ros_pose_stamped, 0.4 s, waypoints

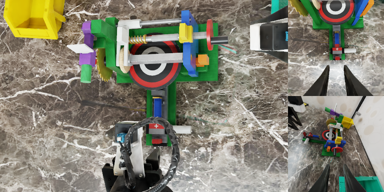R 429 -199 170, 12 87 -48, 96 1 26, 33. L 230 2 91, 52 -1 -85, -2 -100 0, 35. Camera 299 -189 692, 7 32 -95, 3 -95 -32
right_pose: {position: {x: 0.4287, y: -0.1993, z: 0.1703}, orientation: {x: -0.554, y: -0.658, z: -0.431, w: 0.273}}
right_gripper: {position: 0.0334}
left_pose: {position: {x: 0.2303, y: 0.0024, z: 0.0908}, orientation: {x: 0.963, y: -0.011, z: 0.270, w: 0.002}}
left_gripper: {position: 0.0352}

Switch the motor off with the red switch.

right_pose: {position: {x: 0.4282, y: -0.2002, z: 0.1705}, orientation: {x: -0.557, y: -0.654, z: -0.434, w: 0.272}}
right_gripper: {position: 0.0344}
left_pose: {position: {x: 0.2318, y: -0.0016, z: 0.0675}, orientation: {x: 0.953, y: 0.002, z: 0.302, w: 0.001}}
left_gripper: {position: 0.0360}
